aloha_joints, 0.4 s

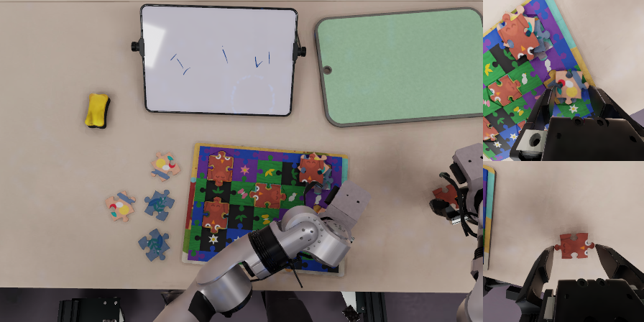R joints -70 -78 75 42 52 45 54, 279 -372 46, 27 9 -96, 29 -96 -1, 67. L joints -74 -21 -36 44 -95 65 72, 235 -152 22, 24 -17 -96, -58 -81 0, 53. Camera 151 -1 859, 24 0 -97, -2 -100 -1
[-1.289, -0.358, -0.636, 0.770, -1.653, 1.143, 1.261, 0.61, -1.222, -1.367, 1.305, 0.728, 0.912, 0.792, 0.940, 0.78]

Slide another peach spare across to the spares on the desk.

[-1.296, -0.351, -0.597, 0.739, -1.710, 1.178, 1.342, 0.54, -1.222, -1.367, 1.305, 0.728, 0.912, 0.792, 0.940, 0.71]
